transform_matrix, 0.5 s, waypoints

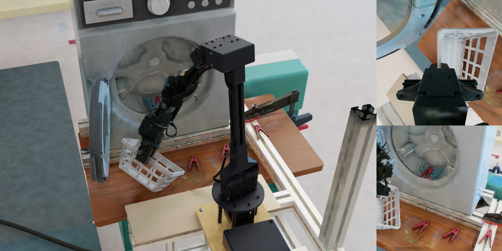R 215 145 110, -10 47 -88, 65 -63 -42, 6. Camera -645 296 915, 74 -22 -63, -29 -96 0
matrix: 0.750 0.653 -0.100 0.215 0.614 -0.632 0.473 0.145 0.246 -0.417 -0.875 0.110; gripper: 0.006

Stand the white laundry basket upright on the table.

matrix: 0.493 0.870 -0.029 0.197 0.838 -0.465 0.285 0.139 0.234 -0.165 -0.958 0.103; gripper: 0.000
